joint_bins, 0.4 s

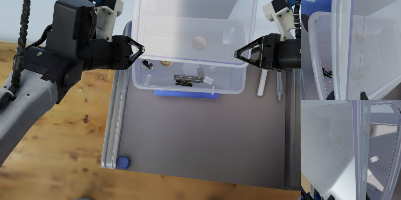R joints -14 111 87 -63 -47 -17, 392 -198 131, 20 71 -68, 17 -71 -69, 29. L joints -15 95 64 -19 29 -23, 390 39 134, 41 -62 -67, -21 -78 60, 26. Camera 132 -10 744, 23 1 -97, 6 -100 0

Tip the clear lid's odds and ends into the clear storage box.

129 136 140 102 134 127 40 128 129 135 103 133 121 43
